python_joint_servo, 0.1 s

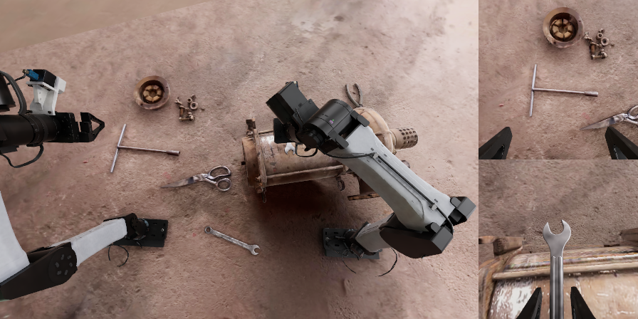R joints 46 107 110 -74 15 36, 322 -112 227, 41 5 -91, 12 -99 1, 31. L joints 13 76 98 -83 6 11, 277 427 313, 48 0 -88, 0 -100 0, 95. Camera 82 3 774, 25 3 -97, 5 -100 -2
right.servo_j([0.798, 1.863, 1.917, -1.286, 0.269, 0.626])
right.gripper.move(0.031)
left.servo_j([0.230, 1.334, 1.704, -1.452, 0.105, 0.199])
left.gripper.move(0.095)

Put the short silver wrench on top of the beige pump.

right.servo_j([0.782, 1.889, 1.941, -1.316, 0.240, 0.608])
right.gripper.move(0.000)
